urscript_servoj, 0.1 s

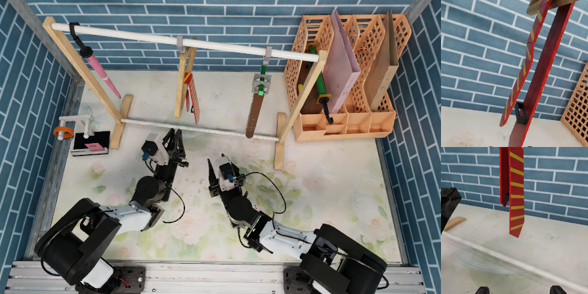R joints 56 98 33 61 33 3, 318 -4 183, 92 38 -5, 38 -93 0, 39. L joints -34 103 29 83 -22 -15, 392 115 208, 96 -20 17, -25 -92 31, 21. Camera 53 -17 922, 38 0 -92, 1 -100 0
servoj([0.9828, 1.7142, 0.5766, 1.0655, 0.5776, 0.0452]) # right
rq_move(146) # right
servoj([-0.5891, 1.7936, 0.5119, 1.4568, -0.3827, -0.2549]) # left
rq_move(198) # left

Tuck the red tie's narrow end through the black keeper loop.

rq_move(143) # right
servoj([-0.5805, 1.8119, 0.5431, 1.4224, -0.3958, -0.2433]) # left
